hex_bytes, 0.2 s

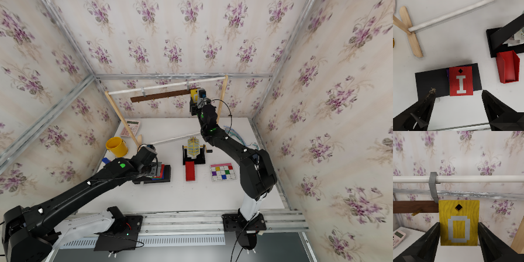R 7 417 582, -24 -15 96, 97 0 24, 63. L -230 648 289, 4 88 48, 100 0 -9, 82. Camera 791, 1 77 64, 100 -1 0

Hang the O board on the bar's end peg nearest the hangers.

7F580581D8008008006CB7E18038448008008001B4
